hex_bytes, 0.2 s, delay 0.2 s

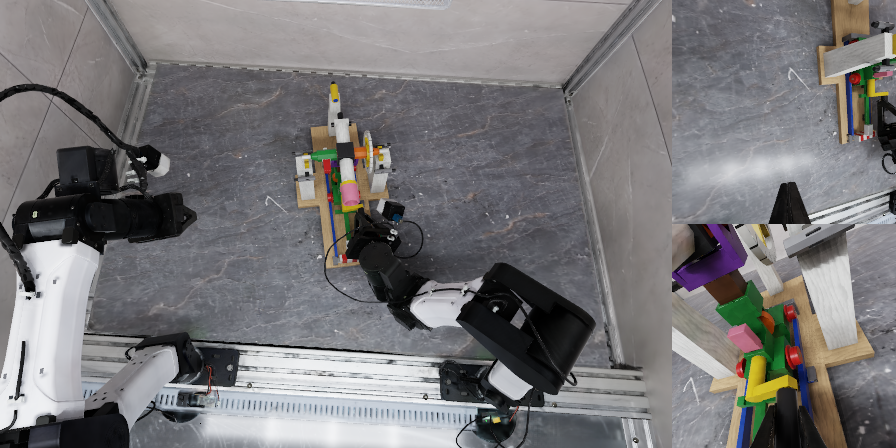R 68 770 292, -23 36 90, 91 40 8, 15. L -251 631 242, 38 85 36, 91 -41 2, 0. Camera 829, 1 94 34, 100 -1 0

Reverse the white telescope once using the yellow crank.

80A7AE7FD7D5816775DDD800800800800800800FFF
